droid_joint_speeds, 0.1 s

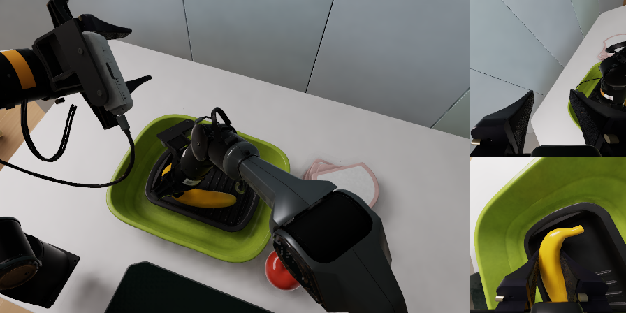R joints 56 138 -100 27 45 -25, 241 164 40, -14 43 -89, 87 -37 -32, 35. L joints -29 52 -46 23 27 20, 292 199 364, 84 -29 -46, -54 -57 -62, 60. Camera 24 -58 700, 44 17 -88, 35 -94 0

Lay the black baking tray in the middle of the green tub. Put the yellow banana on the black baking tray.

[0.00, 0.00, -0.01, 0.00, 0.01, 0.01, 0.75, 0.00, 0.00, 0.00, 0.00, 0.00, 0.00, 0.40]
